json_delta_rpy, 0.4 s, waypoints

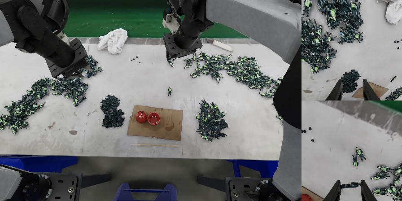R 402 -62 64, 9 21 -97, 38 -91 -16, 34. L 324 206 96, 12 -19 -97, 50 -84 23, 33. Camera 58 -4 548, 36 3 -93, 2 -100 -2

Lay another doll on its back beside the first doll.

{"right": {"position": {"x": -12.4, "y": 22.2, "z": 36.9}, "rotation": {"roll": 22.4, "pitch": -11.1, "yaw": 6.6}, "grip": 0.29}, "left": {"position": {"x": -3.0, "y": -48.0, "z": 11.7}, "rotation": {"roll": -22.2, "pitch": -2.1, "yaw": -2.1}, "grip": 0.36}}
